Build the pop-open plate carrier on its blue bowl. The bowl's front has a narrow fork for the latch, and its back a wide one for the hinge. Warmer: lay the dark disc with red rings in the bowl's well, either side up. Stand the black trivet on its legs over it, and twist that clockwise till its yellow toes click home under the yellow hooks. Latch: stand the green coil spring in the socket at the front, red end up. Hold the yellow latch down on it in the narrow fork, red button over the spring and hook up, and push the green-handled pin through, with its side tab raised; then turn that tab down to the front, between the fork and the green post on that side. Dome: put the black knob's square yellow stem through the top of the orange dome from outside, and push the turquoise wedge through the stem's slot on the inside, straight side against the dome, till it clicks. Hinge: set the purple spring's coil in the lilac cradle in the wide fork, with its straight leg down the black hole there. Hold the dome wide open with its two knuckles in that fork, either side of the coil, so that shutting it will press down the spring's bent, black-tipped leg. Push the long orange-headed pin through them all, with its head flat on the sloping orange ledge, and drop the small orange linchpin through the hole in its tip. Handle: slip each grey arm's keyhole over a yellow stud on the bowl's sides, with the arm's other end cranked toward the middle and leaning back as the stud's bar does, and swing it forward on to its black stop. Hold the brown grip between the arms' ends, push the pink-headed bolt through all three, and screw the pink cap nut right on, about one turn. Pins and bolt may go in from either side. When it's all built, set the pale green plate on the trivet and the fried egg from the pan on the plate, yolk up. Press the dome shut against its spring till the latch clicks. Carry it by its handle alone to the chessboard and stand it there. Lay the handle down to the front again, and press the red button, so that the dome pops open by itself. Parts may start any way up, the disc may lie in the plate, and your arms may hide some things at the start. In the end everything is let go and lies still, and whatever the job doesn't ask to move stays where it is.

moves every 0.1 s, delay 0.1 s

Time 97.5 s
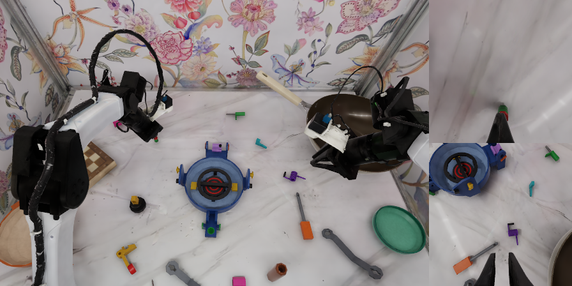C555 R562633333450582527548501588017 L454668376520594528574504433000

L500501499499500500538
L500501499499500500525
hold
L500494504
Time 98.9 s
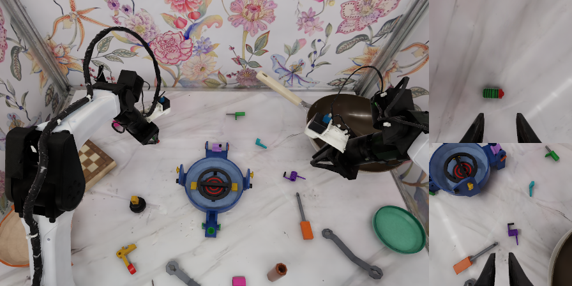C555 R562633333450582527548501588017 L453663371519595523575501433037

L495478505505500500500
L496480504505500500500
L497480504505500500500
L497480504505500500500
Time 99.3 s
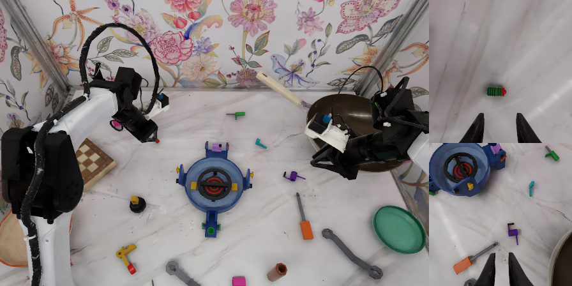C555 R562633333450582527548501588017 L452662372519595523575501434037

L497482504504500500500
L497487504503500500500
L498494503
hold
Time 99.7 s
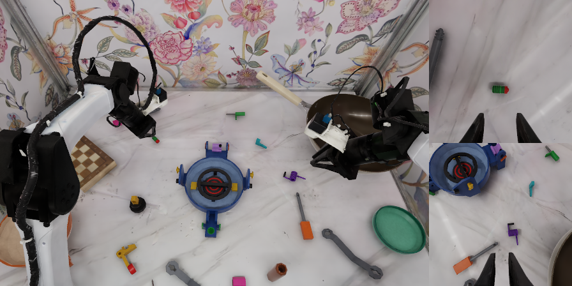C555 R562633333450582527548501588017 L452658373519594527575504434037

L500502499
L500502499
hold
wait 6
L502501499498493498485
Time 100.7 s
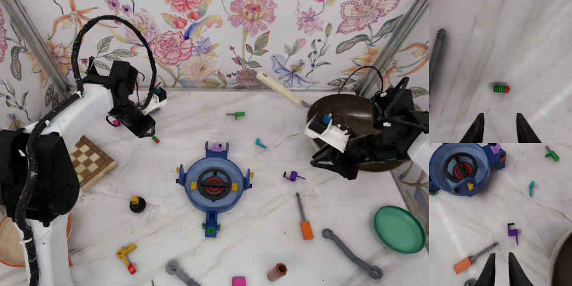C555 R562633333450582527548501588017 L451657373519594527575504434037

L504501499496487497485
L503500499495480495491
L503499499494477495500
L502498500494474494500
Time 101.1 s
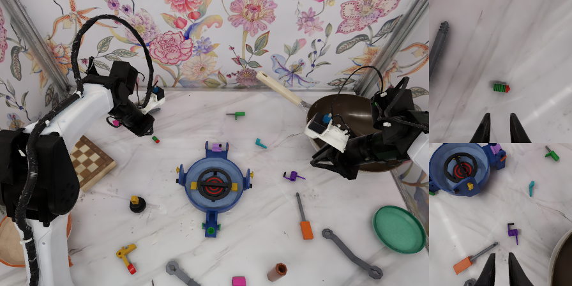C555 R562633333450582527548501588017 L451658373518595527582500442023

L502496500494473494500
L503497500493473494500
L503497499493473494500
L503497499493473494500
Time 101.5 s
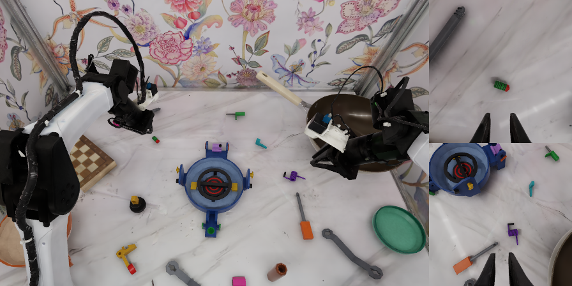C555 R562633333450582527548501588017 L450655373517595527594493467023

L503501498492473494500
L503502498492473494500
L503503498492473494500
L503506498491473494500
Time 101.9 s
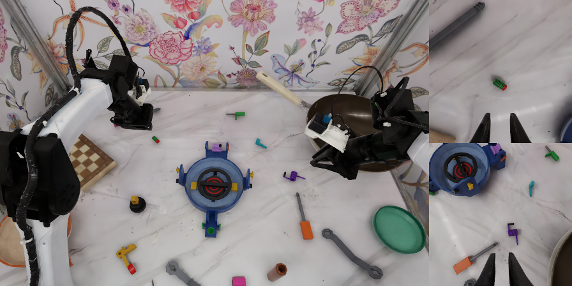C555 R562633333450582527548501588017 L450653373516595526599485492023

L503508498491472494500
L503510499491472495500
L503514498490473495500
L503517498489473495500
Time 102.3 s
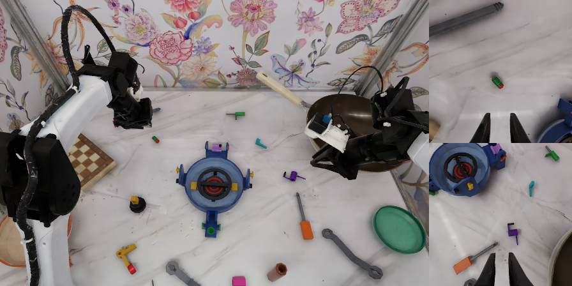C555 R562633333450582527548501588017 L450651373516595526597480514023

L502519499489473495500
L502522499489472495500
L502523499489472495500
L503524499489473495500
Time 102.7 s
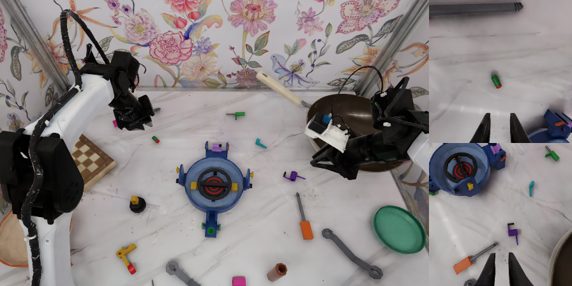C555 R562633333450582527548501588017 L450652373516596523589476539023

L504525500490473495500
L504526500491479497500
L504526500493485498500
L504526501494490499500
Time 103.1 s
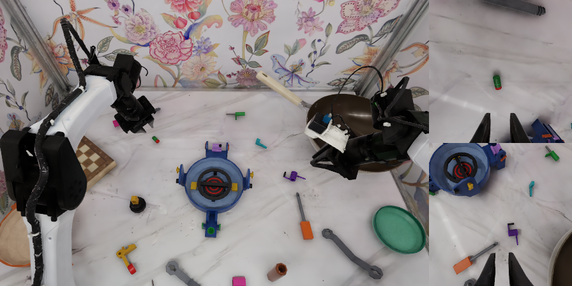C555 R562633333450582527548501588017 L450656373516597521576475561023

L504526502495493500500
L504527502496495500500
L504526502496496500500
L503523501496497501500
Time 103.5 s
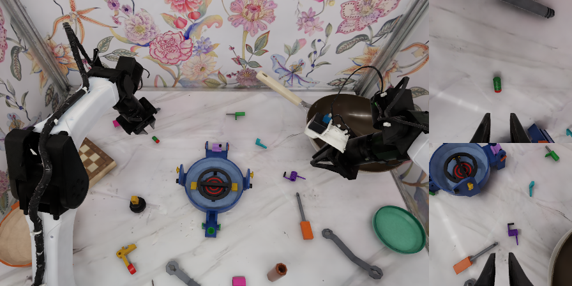C555 R562633333450582527548501588017 L450657373516597521572475564023

L503523499496498501500
L503522498496499501500
L502521498496499501500
L502521498495499501500
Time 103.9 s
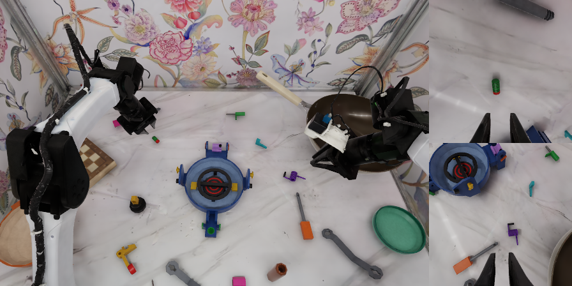C555 R562633333450582527548501588017 L450658374516596521571474565023

L502519498496499501500
L501513498497499501500
L500503499
L499498501
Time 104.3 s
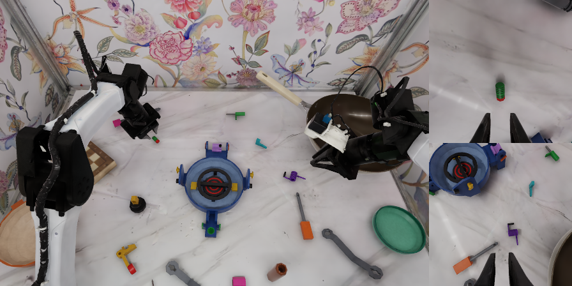C555 R562633333450582527548501588017 L451663373515597517571477567023

L499498501
L499498501
L499498500
L500498500
L500498500
L500498500
L500498500
L500498500
L500498500
L502505506502499499500
L503510511504497499500
L504514514505497499500
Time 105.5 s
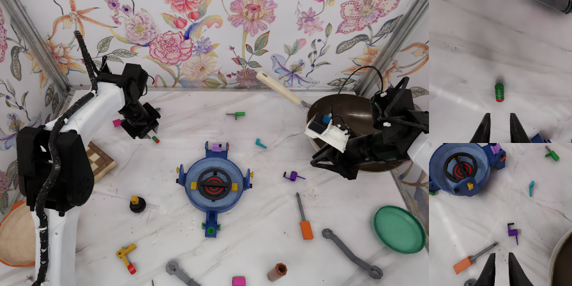C555 R562633333450582527548501588017 L451664374515597518570477567023

L503518509502498499500
L503519506
L503520502
L503521499498500501500
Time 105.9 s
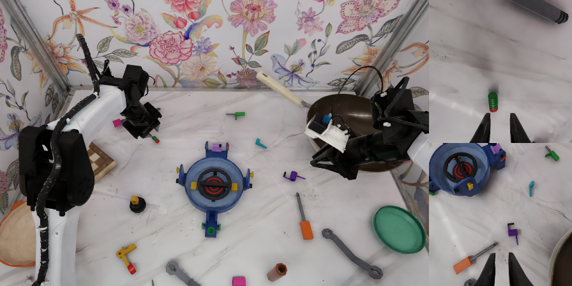C555 R562633333450582527548501588017 L451666377515596523569473567023

L503520498497501501500
L503519499497501501500
L502518499497501500500
L501516498497500500500
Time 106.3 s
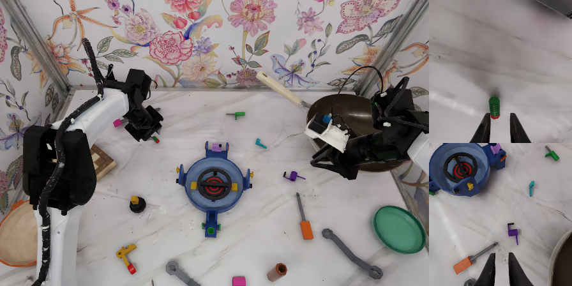C555 R562633333450582527548501588017 L452669376515597521569475568023

L501514497497500500500
L501512497
L501512497
L501511497
L501511497
L501511497497500500477
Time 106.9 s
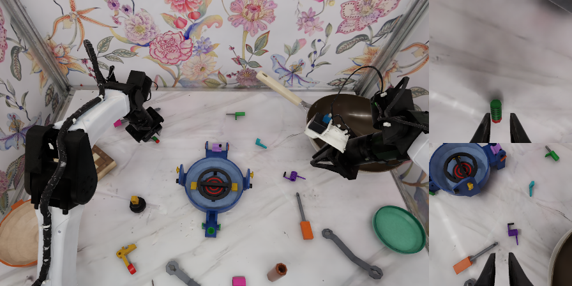C555 R562633333450582527548501588017 L452670376515597520569475568023

L501511497497500500477
L501510498498500500492
L501508498
L501508498
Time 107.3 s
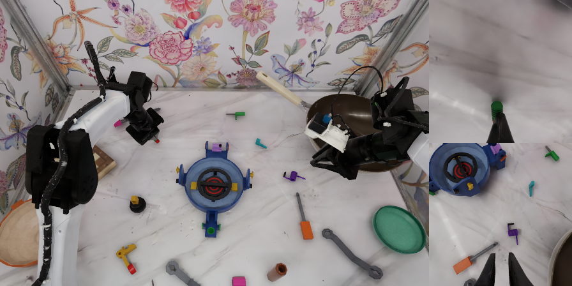C555 R562633333450582527548501588017 L452671376515597520569476568000

L500508498
L501507498
L501507498
L500507498
L500507498
L501507498
L501507498
L500507498
L500507498
L501507498
L501507498
L500507498
L501507498
L500507498
L501507498498501500526
L501507498498501500526
L499507496497501501519
L495510492495500502500
L494510490494500502500
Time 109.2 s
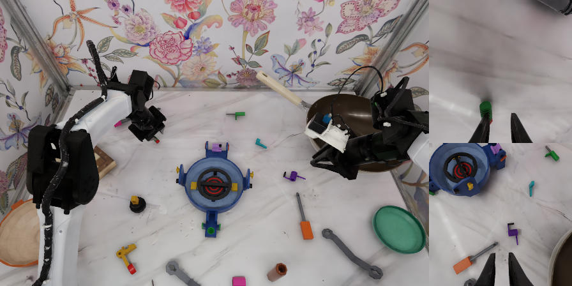C555 R562633333450582527548501588017 L454670378517596523569472566025

L494511490494499503500
L491504483492499503500
L487498477489499503500
L485491476489499503500
L486484475490499503500
L489475485496500502500
L492463500504500501500
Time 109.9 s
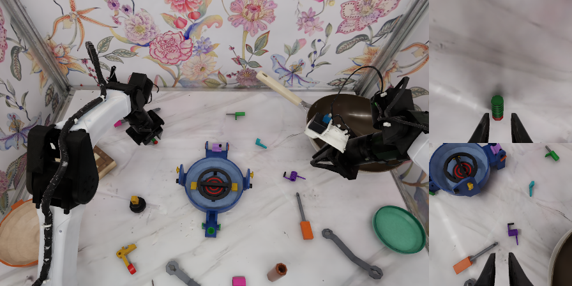C555 R562633333450582527548501588017 L452672372514598513569481569025

L493462506506500500500
L493462508507500500500
L493463508507500500500
L493466507507500500500
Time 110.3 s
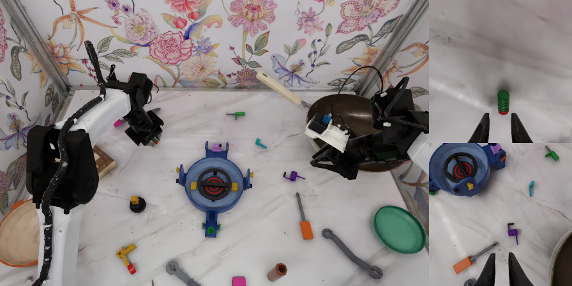C555 R562633333450582527548501588017 L452671371514598512569481570025

L493467507507500500500
L493467507507500500500
L494467507507500500500
L496471506506500500500
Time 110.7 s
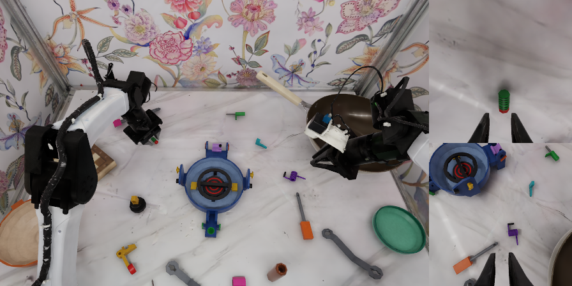C555 R562633333450582527548501588017 L451667372514598515569480569025

L499481503504500500500
L500496500
L501507497
L501509497
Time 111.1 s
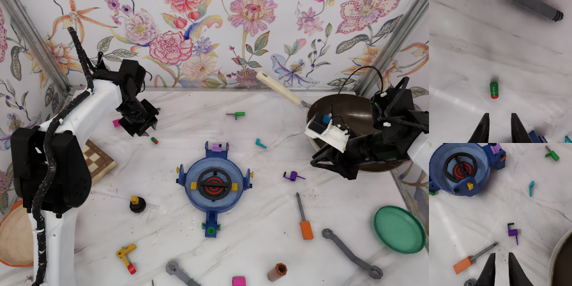C555 R562633333450582527548501588017 L450660374514597520569476568025

L501509498
L501509498
L501509498
L501508498
L501508498
L501507499
L500507499
L500506499
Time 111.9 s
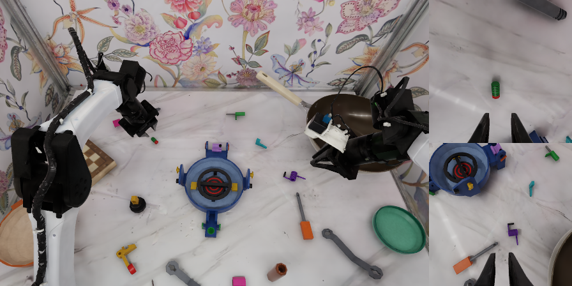C555 R562633333450582527548501588017 L450661373514597519569476568025

L500504500
hold
hold
L500498502
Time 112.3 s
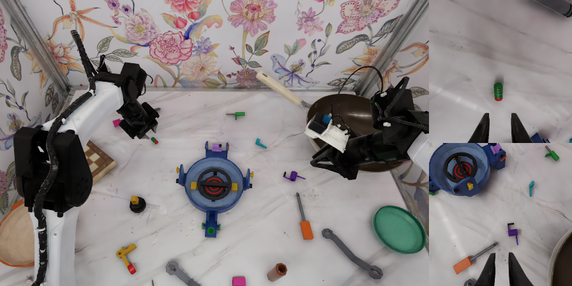C555 R562633333450582527548501588017 L450663373514597517569478569025

L500498502
L501498502
L501498502
L501498501
L500498502
L500498502
L500498502
L500504511506499500500
L499510519511497499500
L498513521512496499500
L499513512508497500500
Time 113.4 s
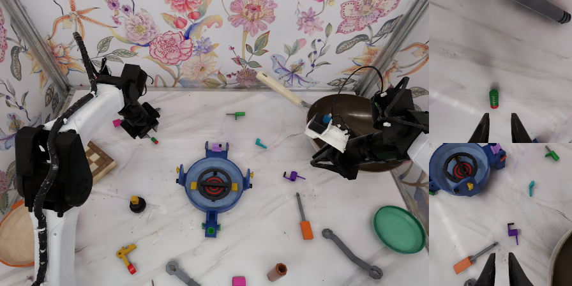C555 R562633333450582527548501588017 L450666375514597522569475568025

L501505508505499500500
L502503503
L502505498500500500500
L501507496
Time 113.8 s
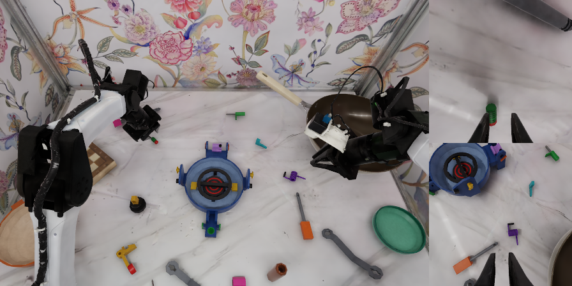C555 R562633333450582527548501588017 L450669378514596526568472568025

L501507496498500500500
L501510495
L501511495
L501512494497500501500
L501512493496500501500
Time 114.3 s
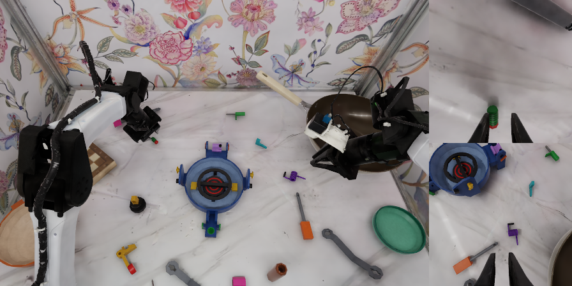C555 R562633333450582527548501588017 L450670377514596526568472568025

L501510494496500501500
L500508495497500500500
L500505495
L500503496
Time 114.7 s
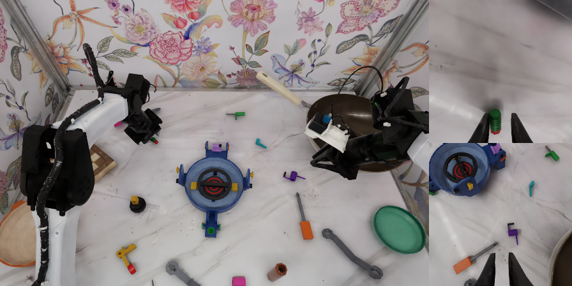C555 R562633333450582527548501588017 L450672377514596524568473568025

L500502496498500500474
L500502496498500500474
L500502496498500500490
L500502496498500500490
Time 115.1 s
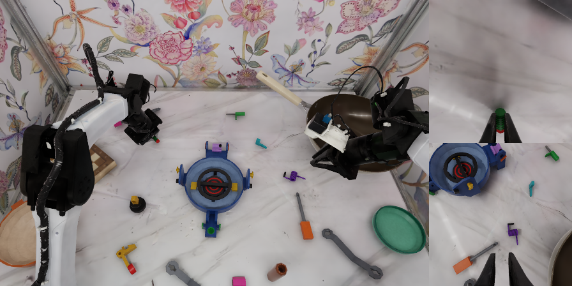C555 R562633333450582527548501588017 L450672377514596524568473568010

L500502496498500500490
L500502496
L500502496
L500502496
L500502497
L500502498
L500502498
L500502498
L500502499
L500502498
L500502499
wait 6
L500491497
L500481495
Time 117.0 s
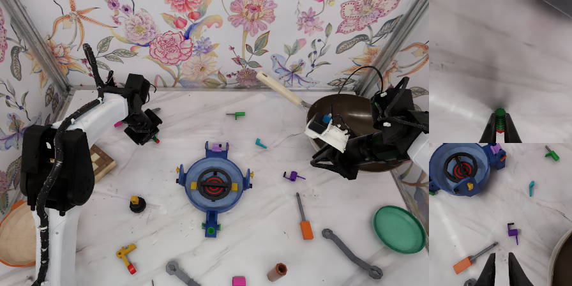C555 R562633333450582527548501588016 L451672376514596523568474569010

L503474483499500500490
L507467474
L510462470502500499490
L512459467504500498490
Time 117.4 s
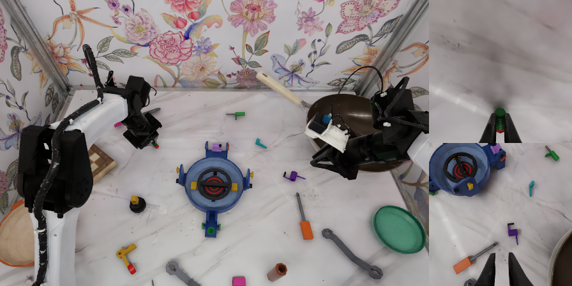C555 R562633333450582527548501588016 L451672369513598515568480570010

L513458472507500498490
L512462474509500498490
L514465475510499497490
L515468475510499497490
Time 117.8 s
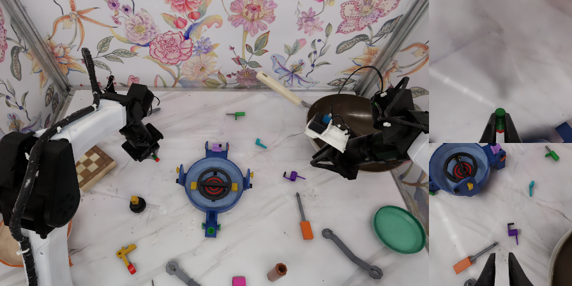C555 R562633333450582527548501588016 L455667354513599509569484571010

L514470478511499497490
L515472479511499497490
L515474478511499497490
L514477479511498497490
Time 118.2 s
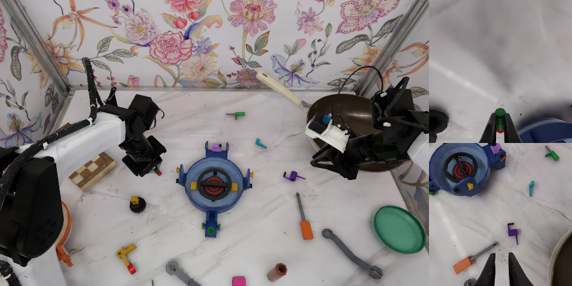C555 R562633333450582527548501588016 L459664339513599507570485570010

L514479477511498497490
L514482477511498497490
L514483478511498497490
L514488481511498497490
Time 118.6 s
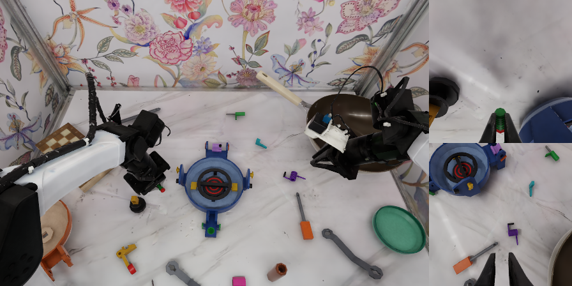C555 R562633333450582527548501588016 L463664325514599506570486570010

L513491485511497496490
L511493489510497496490
L510492494510497496490
L509489503511498496490
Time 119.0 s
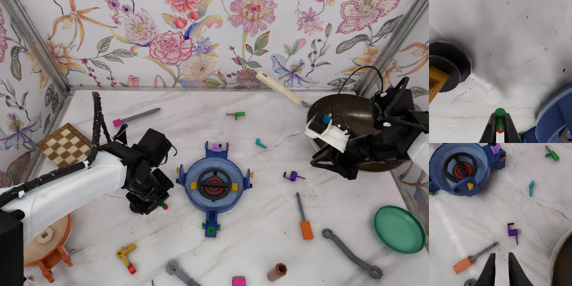C555 R562633333450582527548501588016 L466666316514599505570487570010

L507491508511498496490
L506493511511498496490
L505495512511498496490
L505494512511499496490
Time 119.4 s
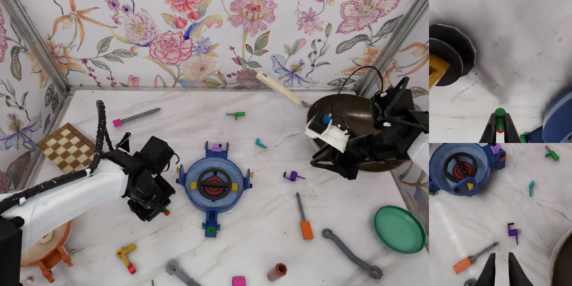C555 R562633333450582527548501588016 L467669313514599505569486571010

L506494513511499496490
L506494514511500496490
L506495513510500497490
L506493513510500497490
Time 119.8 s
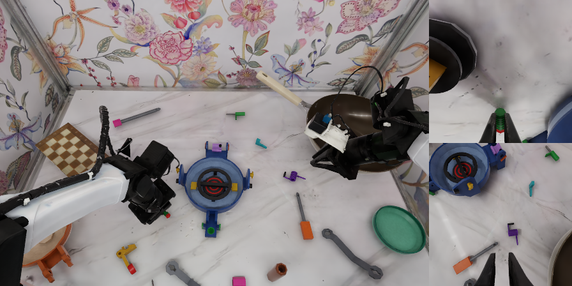C555 R562633333450582527548501588016 L467671313515599507569485571010

L505492513509500497490
L504491513509499497490
L504491513509499497490
L504491512508499498490
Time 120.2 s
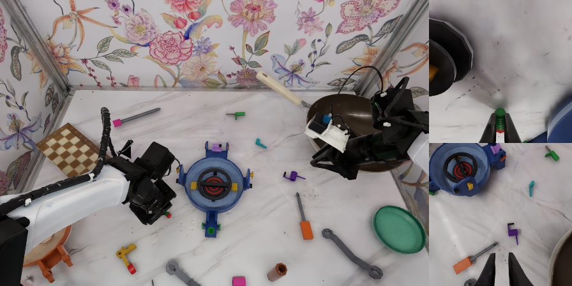C555 R562633333450582527548501588016 L467672313515599508569484571010

L503490512508499498490
L503490511508500498490
L503491509506500498490
L502493506504500498490
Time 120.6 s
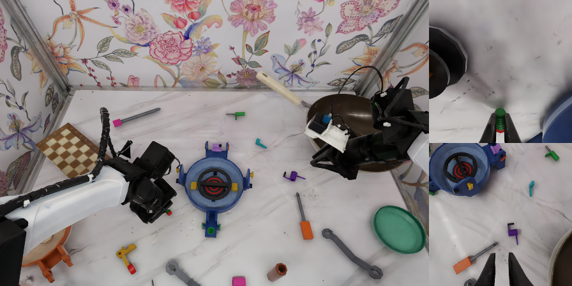C555 R562633333450582527548501588016 L468671315516598512568480570010

L501497502
L500499500
hold
hold
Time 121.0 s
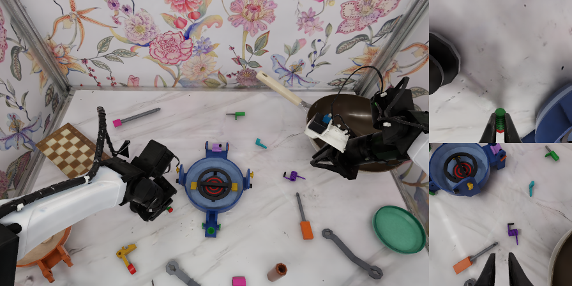C555 R562633333450582527548501588016 L468669317517597515568478570010

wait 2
L501503502501500500490
L502505504502500500490
L502506506503500500490
L502506506503500500490
L500507503501500501490
L499508499499500501490
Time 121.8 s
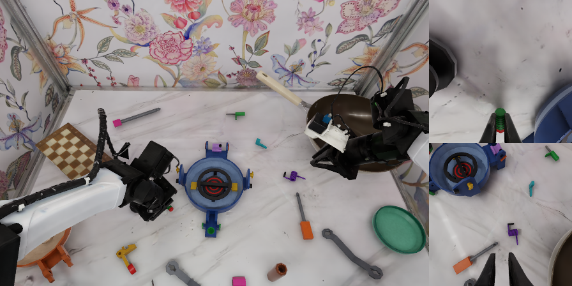C555 R562633333450582527548501588016 L468670318518597517568475569010

L498509496497500502490
L499509496497500502490
L499508497
L499508497
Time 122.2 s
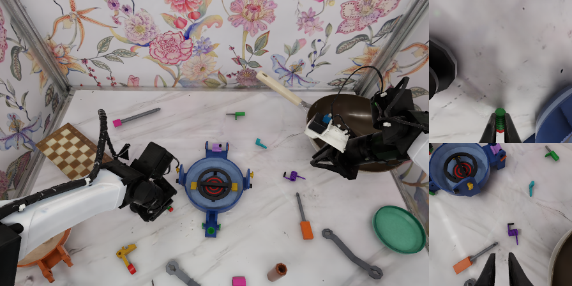C555 R562633333450582527548501588016 L468670317518597517568475569010

L499508497
L499508497498500502514
L499508497498500502507
L499507498498500501505
L499504499
hold
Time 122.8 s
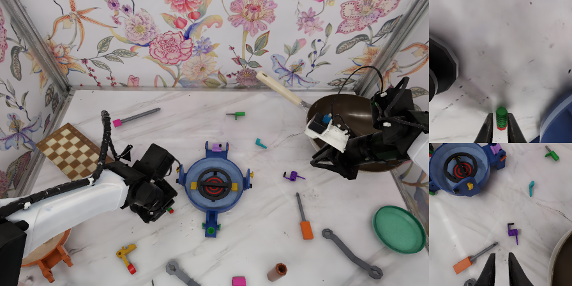C555 R562633333450582527548501588016 L468672316516597515568478569017

hold
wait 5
L499494499500500500505
L497487499500500500505
L495479497
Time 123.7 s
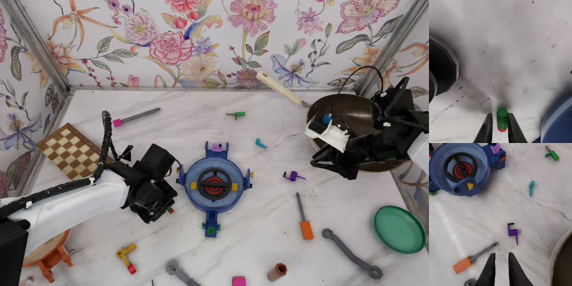C555 R562633333450582527548501588016 L468672316516598515568478570021

L495470497
L492463500496501495500
L490461503492503491500
L488468503487504487500
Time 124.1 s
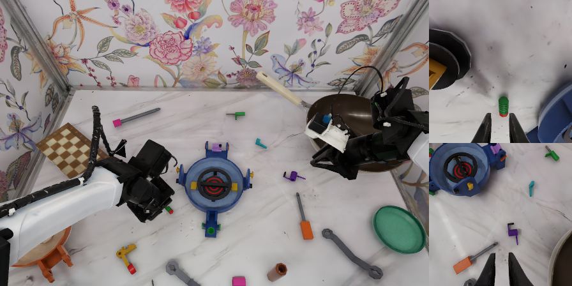C555 R562633333450582527548501588016 L466667316517598513567479571021

L490476499485507484500
L498490494487507487500
L504500491490507491500
L509503490494506494500
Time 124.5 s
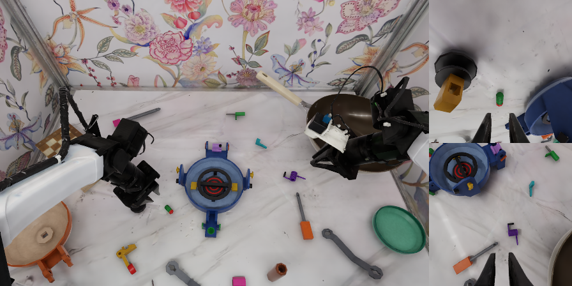C555 R562633333450582527548501588016 L461661319528596503565478573021

L509502494496505495500
L508504496497504495500
L506504497498503496500
L505502498499502497500
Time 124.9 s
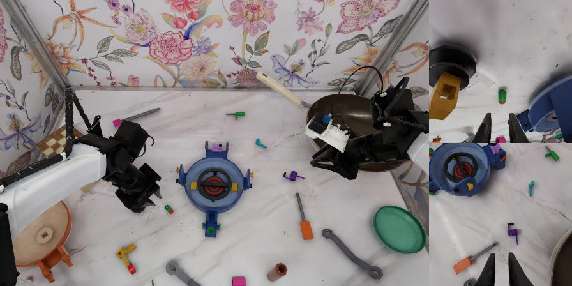C555 R562633333450582527548501588016 L463663317532595498566479572021

L504500498500502498500
L503499499
L503499498
L503499498
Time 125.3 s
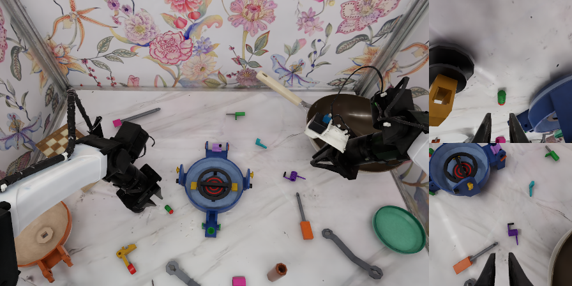C555 R562633333450582527548501588016 L463663317533594498566478572021

L503499498
L502499498
hold
hold
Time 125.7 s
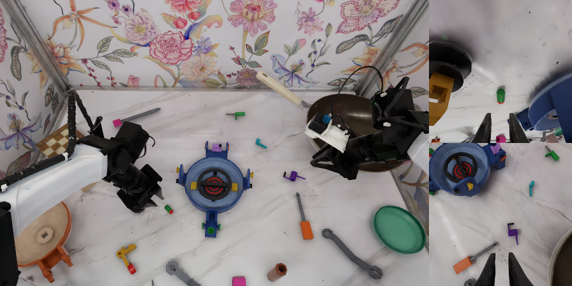C555 R562633333450582527548501588016 L464663317534594498567478571021

hold
hold
L507507504503498500500
L513513507506497500500
L516516510508496500500
